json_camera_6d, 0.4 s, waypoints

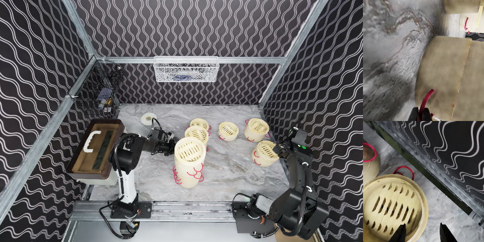R 540 166 799, 42 22 88, 67 58 -46, 38. L -9 184 958, 88 23 42, 47 -60 -65, 6. Camera 895, 0 -62 -79
{"right": {"position": [0.540, 0.166, 0.799], "rotation": [0.612, -0.784, -0.098, 0.670, 0.581, -0.462], "gripper": 0.038}, "left": {"position": [-0.009, 0.184, 0.958], "rotation": [-0.103, -0.766, 0.635, 0.473, -0.599, -0.646], "gripper": 0.006}}

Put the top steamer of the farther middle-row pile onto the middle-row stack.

{"right": {"position": [0.561, 0.197, 0.861], "rotation": [0.623, -0.778, -0.084, 0.666, 0.584, -0.464], "gripper": 0.040}, "left": {"position": [-0.009, 0.184, 0.958], "rotation": [-0.102, -0.767, 0.634, 0.472, -0.598, -0.647], "gripper": 0.005}}
